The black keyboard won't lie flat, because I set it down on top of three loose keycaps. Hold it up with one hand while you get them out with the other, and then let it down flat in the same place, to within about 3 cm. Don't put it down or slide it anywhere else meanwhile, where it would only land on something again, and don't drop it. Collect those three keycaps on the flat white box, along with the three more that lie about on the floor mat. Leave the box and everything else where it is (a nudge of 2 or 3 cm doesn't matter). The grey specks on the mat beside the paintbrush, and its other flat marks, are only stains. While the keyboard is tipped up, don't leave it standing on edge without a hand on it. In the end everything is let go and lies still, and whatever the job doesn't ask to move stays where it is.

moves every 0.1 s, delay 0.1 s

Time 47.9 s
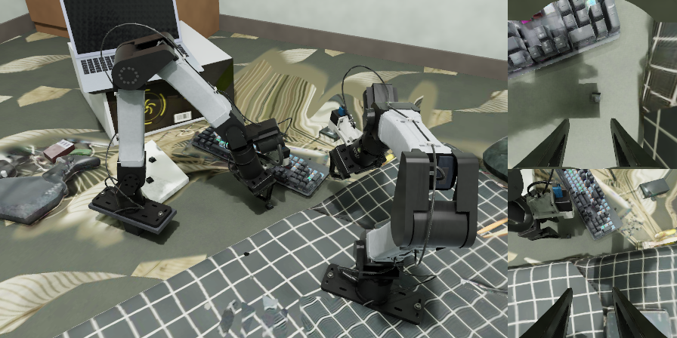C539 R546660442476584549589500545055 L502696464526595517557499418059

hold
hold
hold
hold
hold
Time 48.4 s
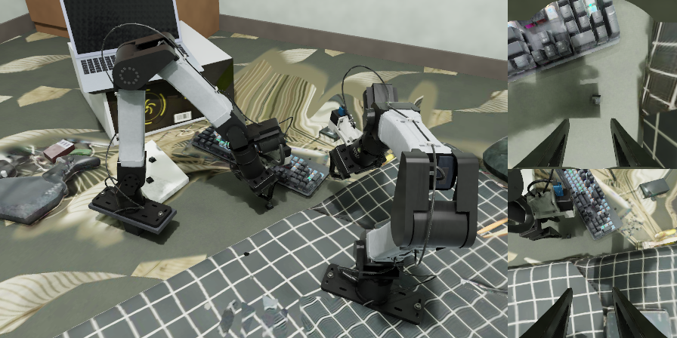C539 R546660442476584549589500545055 L502696465526595518557500418059

hold
hold
L502508499
L505516498
L507521498
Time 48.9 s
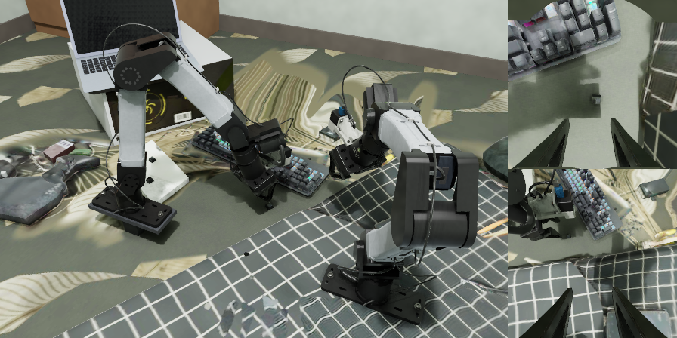C539 R546660442476584549589500545055 L503698464525595518557501418059

L506520499
L504514499
L504511500
L504509500
L504509501
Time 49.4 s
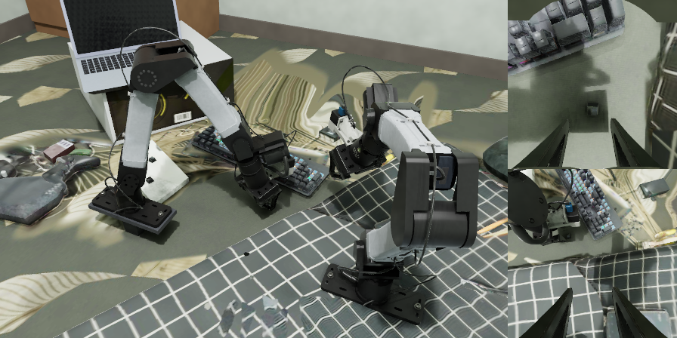C539 R546660442476584549589500545055 L504705464524595518557501418059

L504508501
L505508501
L505508501
L505506501
L503503501
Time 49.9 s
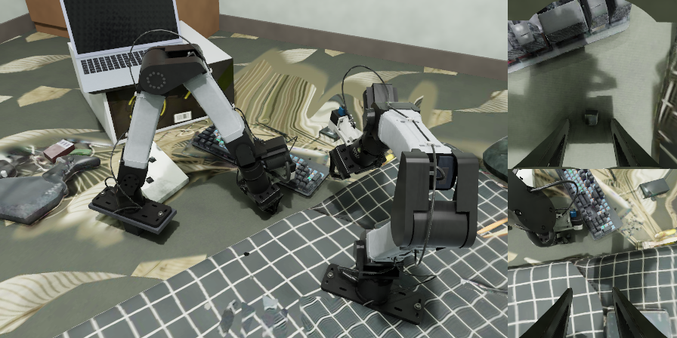C539 R546660442476584549589500545055 L506708464524595518557501418059

L502502501
L501502501
L501502501
L500502501
L500502501
L500502501
L500502500
L500502500
L500502501
L500502501
L500502501
L500502501
L500502500500500499460
L499502500500500500460
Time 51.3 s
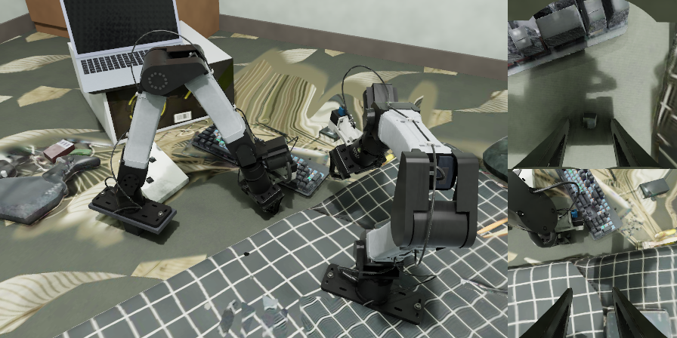C539 R546660442476584549589500545055 L507708464526595518557500418038

L497502500500500501471
L497502500500500501489
L497502500499500501493
L497502499499500501493
L497502499499500500493
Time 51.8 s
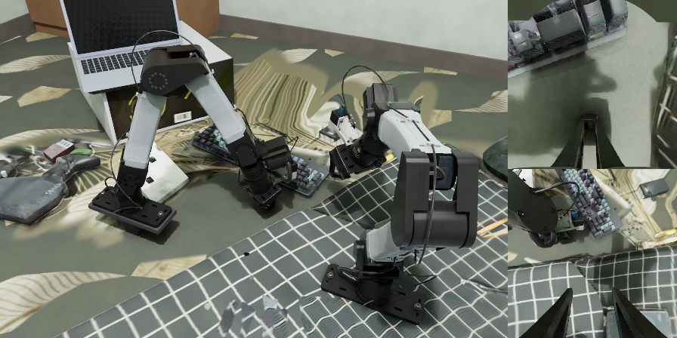C539 R546660442476584549589500545055 L507708464526595519557500418017

L497502500
L497502499
L496502499
L496502499
L496502499
L496502499
L496502499
L496502499
L496502499
L496503499
L497502498
L497502498
L497502498
L491484497
L485467496
L478452499
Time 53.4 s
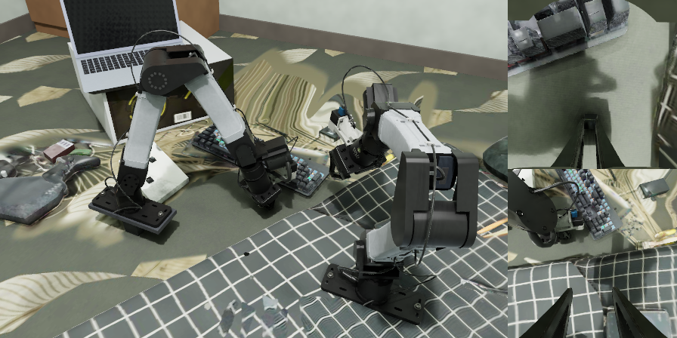C539 R546660442476584549589500545055 L502707464521596518557503418017

L481444503500500495490
L474459508500500496490
L466476515
L460488517500500499490
L458492517500500500490
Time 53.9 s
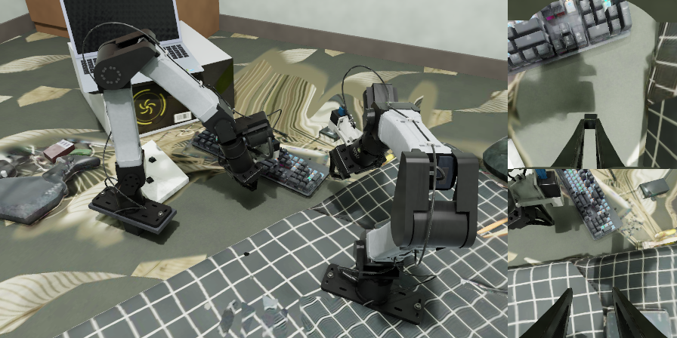C539 R546660442476584549589500545055 L491692468524595519561501420017

L460493517
L461495517
L474496510500503500490
L474496509500504500490
L470497511499503499490
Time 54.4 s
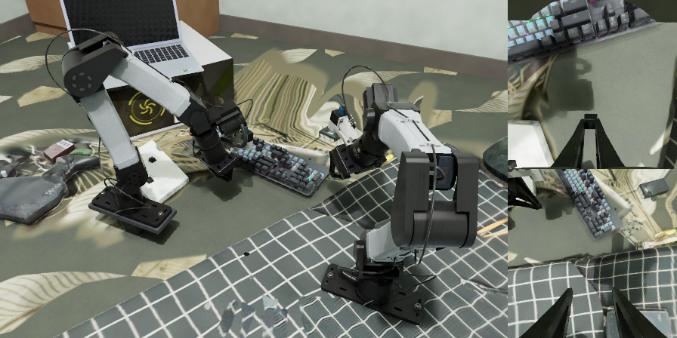C539 R546660442476584549589500545055 L477691474524595520563501422017

L461497515
L474497509500504499490
L475497508500505499490
L470498510499505500490
L463498513500503500490
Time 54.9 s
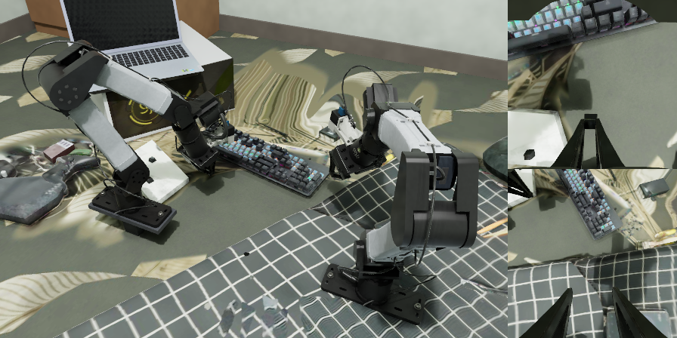C539 R546660442476584549589500545055 L463690481522595521567501426017

L477498507500506499490
L477498507500507499490
L472498509499506499490
L465498512500505499490
L478498506501507498490
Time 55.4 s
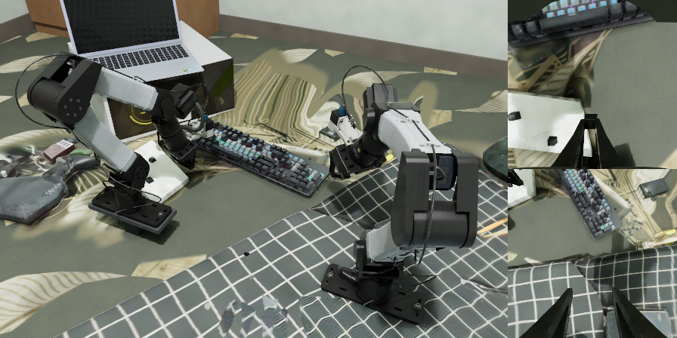C539 R546660442476584549589500545055 L448690488520596521570501429017

L479498506501508498490
L474498508500507498490
L467497513501506498490
L480497509501508498490
L481494512502509497490
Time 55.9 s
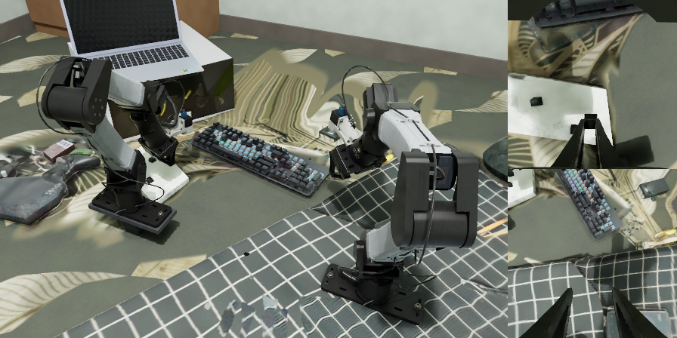C539 R546660442476584549589500545055 L435692491519596520571500430017

L477491517503507497490
L469490524504506497490
L481489520505507497490
L480490520505507498490
L475491521505506498490
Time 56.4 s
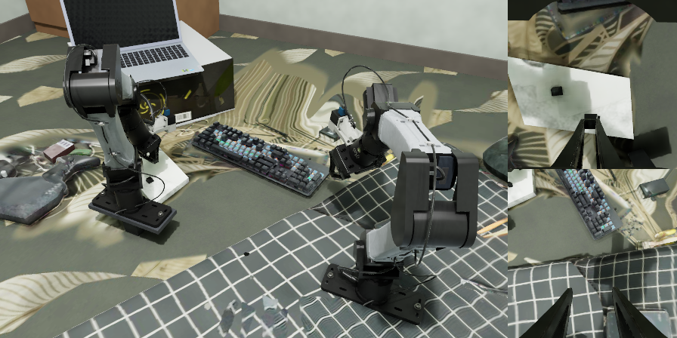C539 R546660442476584549589500545055 L424692495520596518571498430017

L466491525504504498490
L478491520505505498490
L484500517505506498490
L487507515505506498490
L486509515504504498490
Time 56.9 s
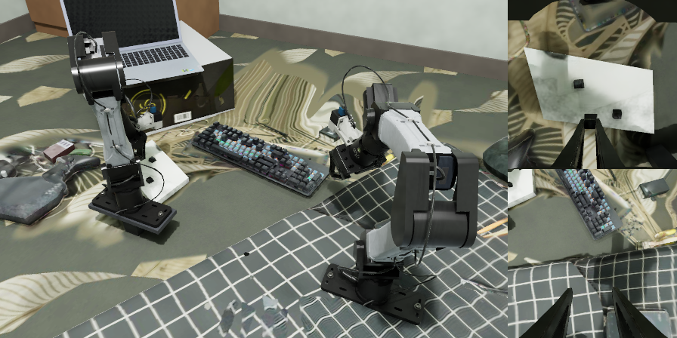C539 R546660442476584549589500545055 L413695500521596518571497430017

L492508513505504498490
L496506513505503498490
L499506509504503498490
L501507505503502498490
L502504503503502497490
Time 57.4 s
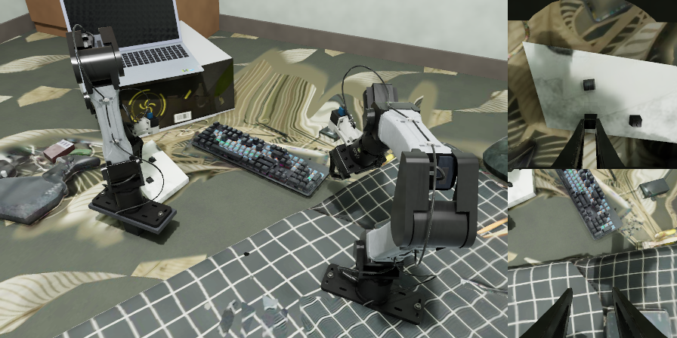C539 R546660442476584549589500545055 L410699504520596520570500428017

L503505499501502497490
L504506498501502497490
L504507499501501497490
L504508498501501497490
L504506498501501497490
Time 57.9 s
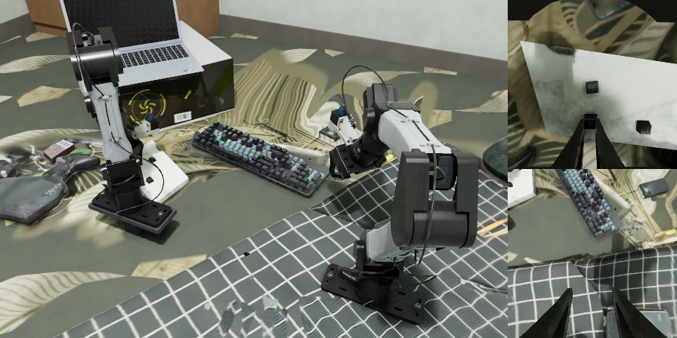C539 R546660442476584549589500545055 L410702504520596521570501428017

L504503498500501497490
L504501498500501497490
L503500499501501497490
L503499500501501497490
L503499500501501497490
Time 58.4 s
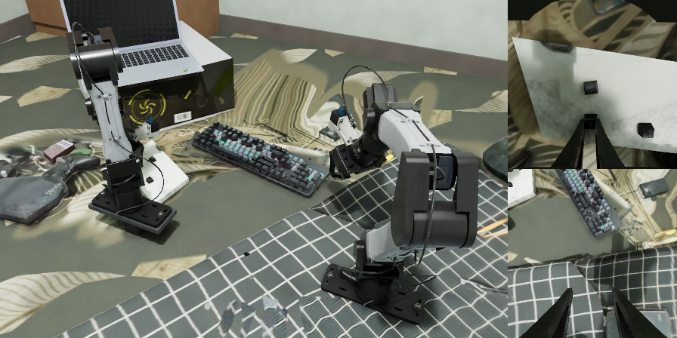C539 R546660442476584549589500545055 L411703503521596520570500428017

L503499500501501497490
L503499500501501497490
L503499500501501497490
L502499500501501498490
L502499500
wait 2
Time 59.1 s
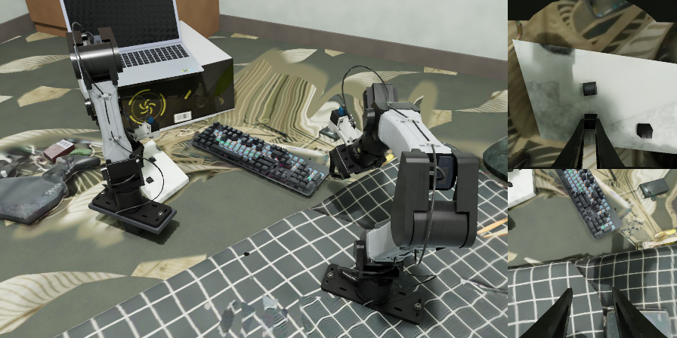C539 R546660442476584549589500545055 L411703504523595521569499428017

L501500499500501499520
L501500499500501499520
L500500499500501500514
hold
hold
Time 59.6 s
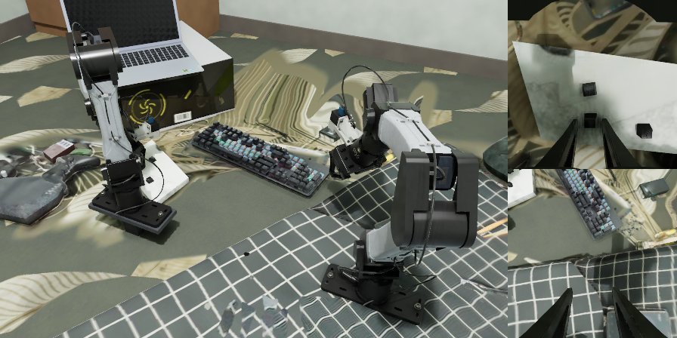C539 R546660442476584549589500545055 L411703504523595521569499427035

hold
L500482499
L500464499
L504452508507502502500
L505449520514505505500
L518462515517510506508
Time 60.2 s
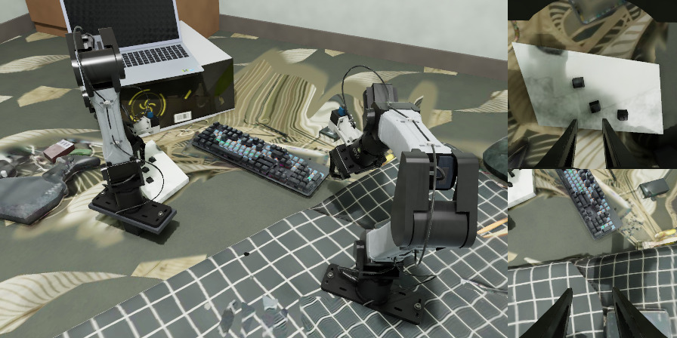C539 R546660442476584549589500545055 L413695500525595518568496427035

L529473510518515507508
L536482503518517507510
L538489497516517507506
L537492496516516507508
L535492497516514508506
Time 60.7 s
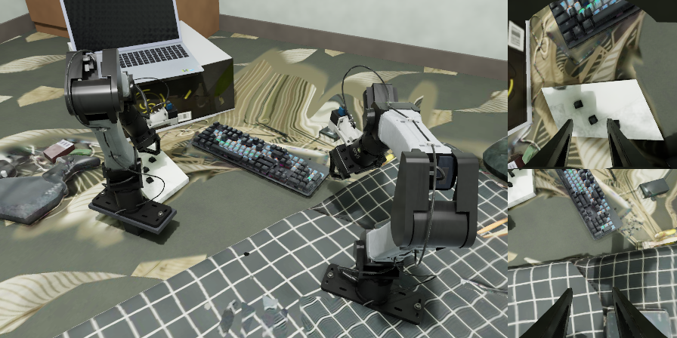C539 R546660442476584549589500545055 L429685502525590537544523413051

L534492497515513508508
L532492497516512509506
L531492497516512509508
L531492498516511509506
L530492499517510509508
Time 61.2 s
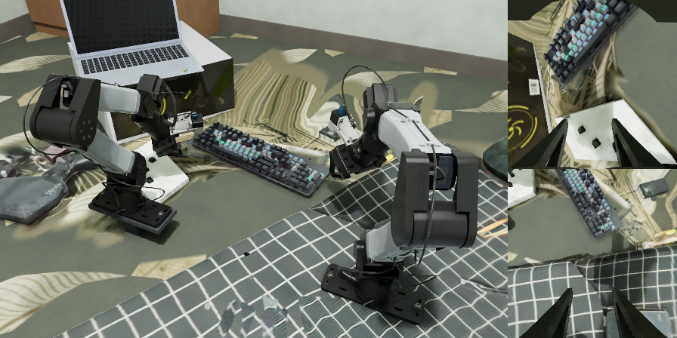C539 R546660442476584549589500545055 L445682500529583547519544412063

L529493500518510508506
L528492500518510508508
L528492500518510508506
L529492500518510509509
L529494500518511510506
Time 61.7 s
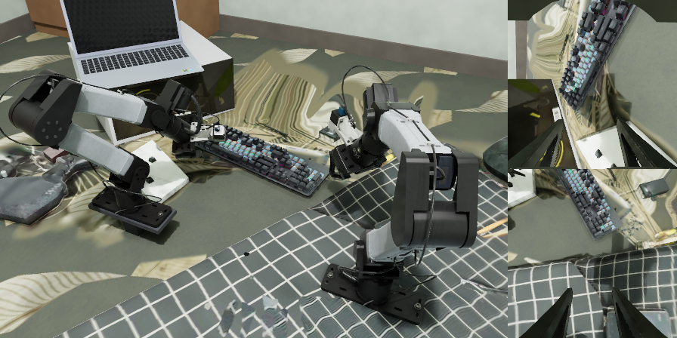C539 R546660442476584549589500545055 L464678498538572558493565424079

L527495501519512510508
L525496502520512510506
L523500503520513511508
L521503504519514512506
L516510507514509510500
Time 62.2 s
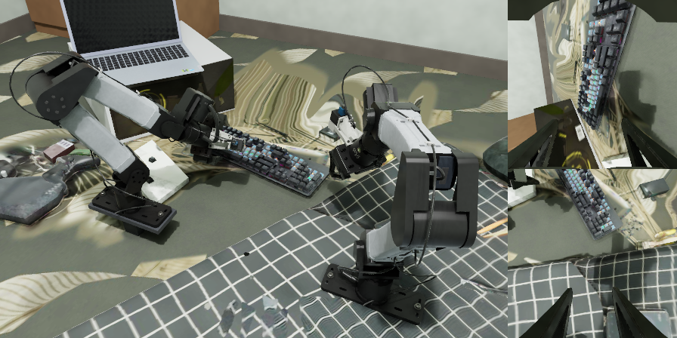C539 R546660442476584549589500545055 L478677498547560565473579445092

L512514508509504508500
L508516507504501506500
L506513506503499504500
L507506506503499501500
L507503506503498500500
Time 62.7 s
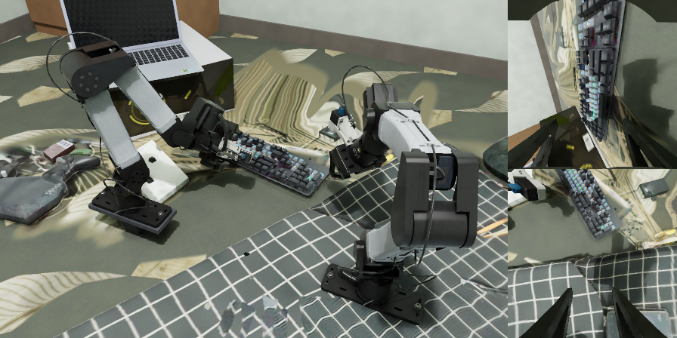C539 R546660442476584549589500545055 L482684500546560565465580451092

L507500506503498500500
L508499507503498499500
L510497507504498498500
L511497508504498498500
L509495507503498499500
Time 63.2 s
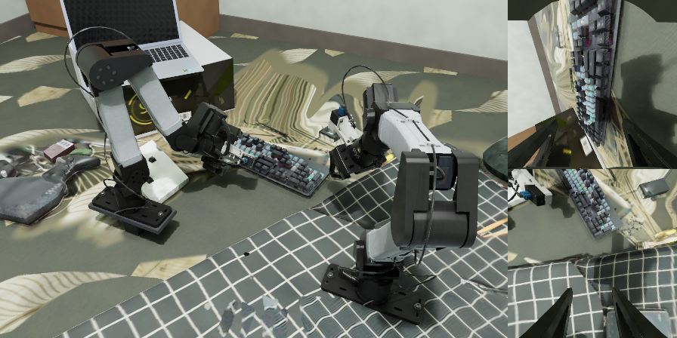C539 R546660442476584549589500545055 L483688501545561565464579451092

L508492507503498499500
L509488507504498498500
L509488506504498498500
L508489506504498498500
L508489506504498498500
L508489506504498498500
L508489506504498498500
L508489506504498498500
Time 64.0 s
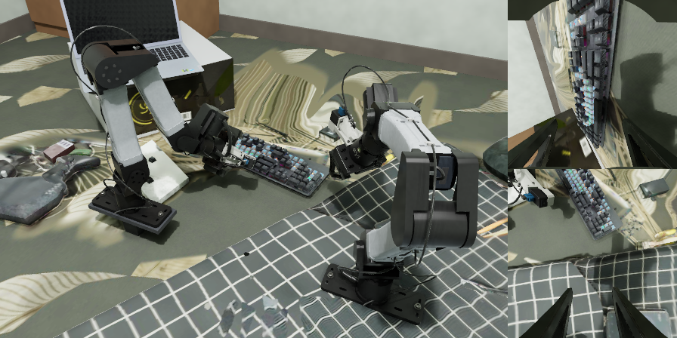C539 R546660442476584549589500545055 L484688501545561565464579451092

L506491505503499498500
L503494504
L501497502
L501497502
L501498501
L501498501
L501498501
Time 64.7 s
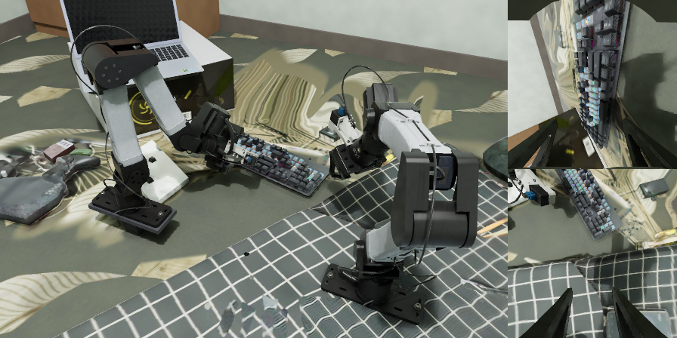C539 R546660442476584549589500545055 L485687502545559567465581452092

L501498501
L501498501
L501498501
L501498501
L501498501
L501498501
L501498501
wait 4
L501508504
L503516507
L502527508
L500531508498500503500
L500529509498500502500
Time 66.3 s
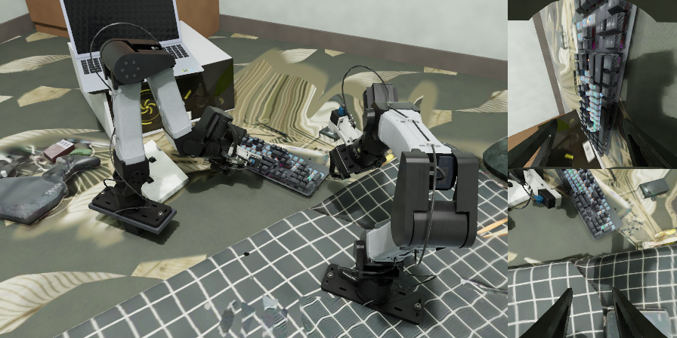C539 R546660442476584549589500545055 L488691505546556568467583454092

L500528509
L499521506497500502500
L501516506497501502500
L504510508
L503509506
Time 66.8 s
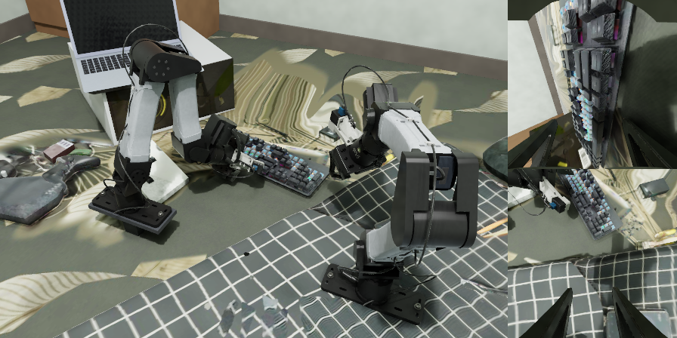C539 R546660442476584549589500545055 L489698510544557569466582454092

L502508505
L503507505
L503507506
L500507503497501501500
L499508502497501501500
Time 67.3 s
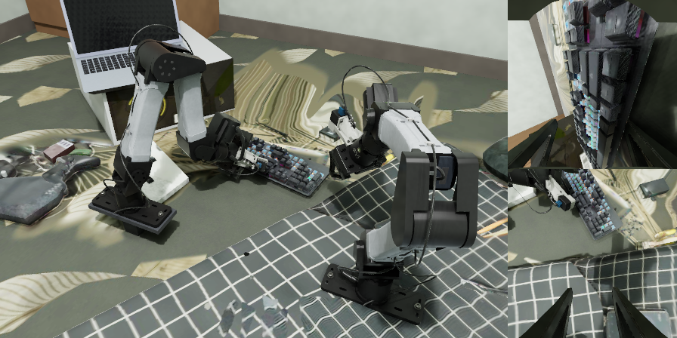C539 R546660442476584549589500545055 L492698512545556570467583455092

L500508504497501501500
L502508506497501501500
L503508507497501500500
L501508504497501500500
L499508502497501501500
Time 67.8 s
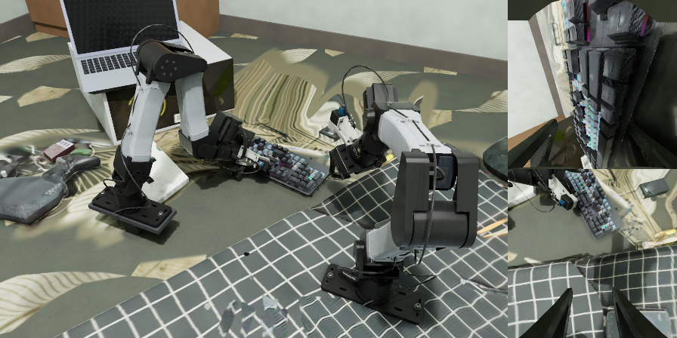C539 R546660442476584549589500545055 L493698514545556569466583455092

L498508500497501501500
L498508500497501501500
L498508500497501501500
L498508500497501501500
L498508500497501501500
L498508500497501501500
L497508499
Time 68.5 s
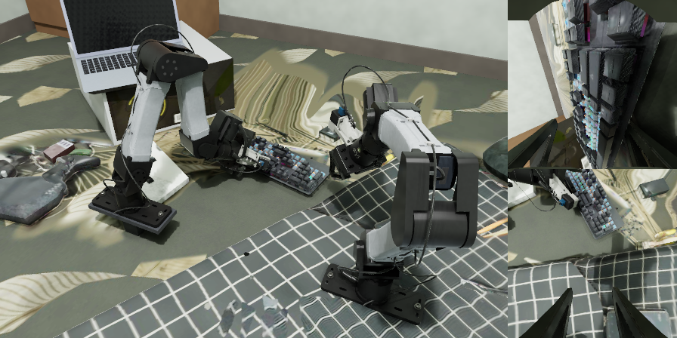C539 R546660442476584549589500545055 L494698515546556569466583455092

L497507498
L497507498
L496507497
L496507497
L496507497497500502490
L495507496497500502490
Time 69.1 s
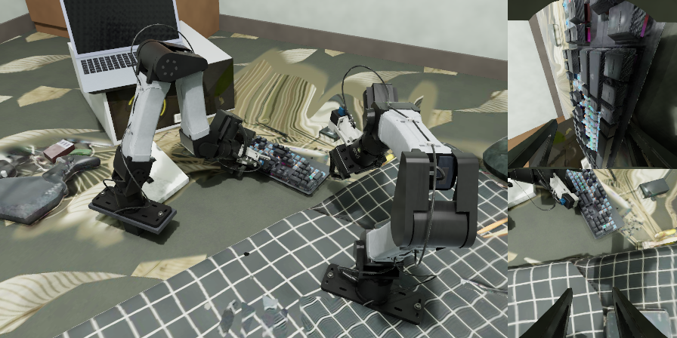C539 R546660442476584549589500545055 L494699515546557568466582454087

L495505496497500502484
L495503496497500501489
L496500496498499501484
L496498497498499501489
L497495497499499500484
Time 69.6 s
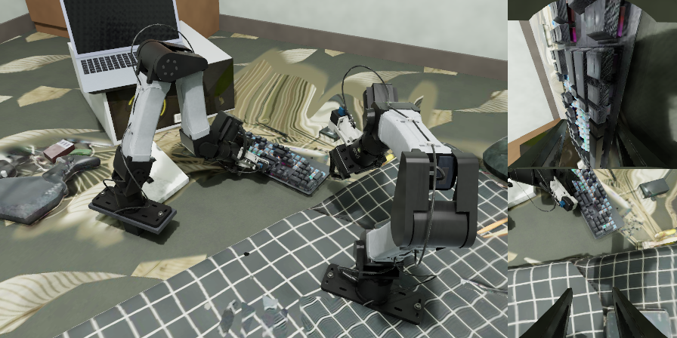C539 R546660442476584549589500545055 L492701514544562565463579451063

L498493498499499499489
L498491498500498498484
L499488499500498498489
L500486500500498497484
L501484501501498497488
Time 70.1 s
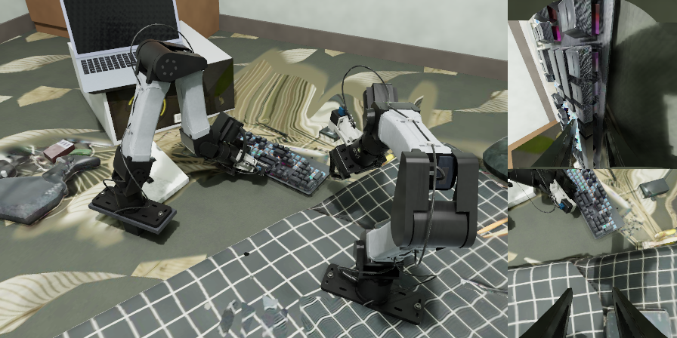C539 R546660442476584549589500545055 L491704512541566562459575448038

L502484501502498496463
L501485500502499497464
L501486500502499497465
L501486500502499497465
L501487500502499497466
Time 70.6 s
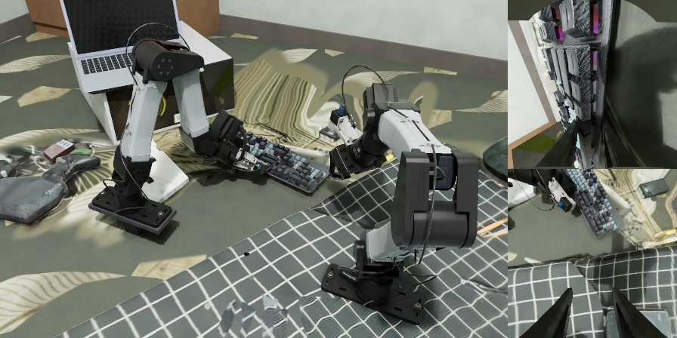C539 R546660442476584549589500545055 L491703512541566562459575447035

L501487500502499497466
L501487500502499497466
L501487500502499497490
L502488500502499496490
L502489501503499496490
L503489502503499496490
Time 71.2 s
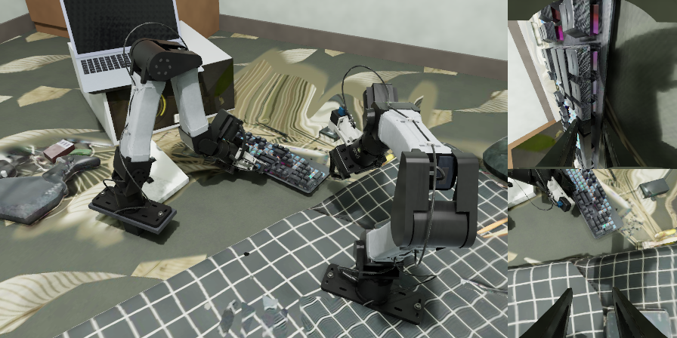C539 R546660442476584549589500545055 L490702511541567562459574447035

L504489502503499496490
L504489502503499496490
L504489502503499496490
L504489502502499496490
L504489502502499496490
L504489502502499496490
L504489502503499496490
L504489502503499496490
L504489502503499496490
L504489502502499496490
L504489502503499496490
L504489502503499496490
L504490502502499496490
L503489503503499496490
L504489503503499496490
L504490502502499496490
L504489502502499496490
L504489502503499496490
L504489502503499496490
L504489502503499496490
L504489502503499496490
L504490502502499496490
L503489503503499496490
L504489503503499496490
L504490502503499496490
L504489502503499496490
L504484502496499501490
L504477503489499506490
L507471503486500508490
L509470506486500507490
L512466508490500504490
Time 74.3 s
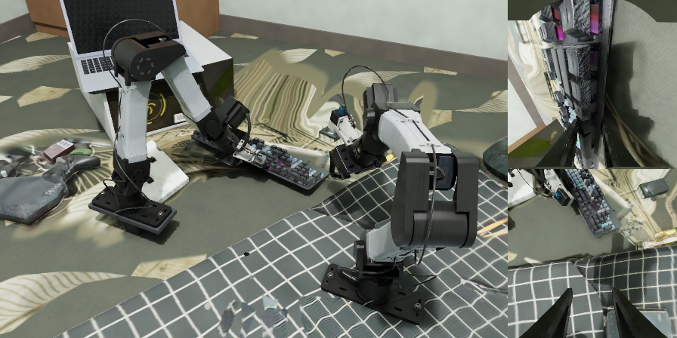C539 R546660442476584549589500545055 L488697510529583548451556433035

L514462509494501502490
L516457510497501500490
L519452512499502499490
L524442514503502496490
L529433516507502492490
